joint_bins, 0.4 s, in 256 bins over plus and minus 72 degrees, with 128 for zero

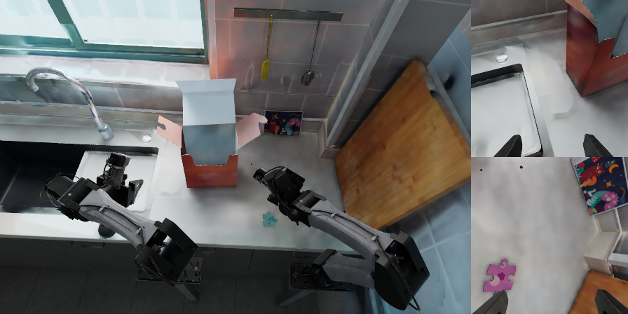R joints 42 66 40 -26 35 -30, 275 -120 135, 74 -8 -66, 57 -45 69, 77. L joints 63 64 61 -74 54 75, 205 360 231, 77 -26 -58, -31 -95 1, 53. Camera -171 42 967, 54 1 -84, 5 -100 2

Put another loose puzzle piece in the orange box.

105 149 146 106 94 138 215 128 128 128 128 128 128 147
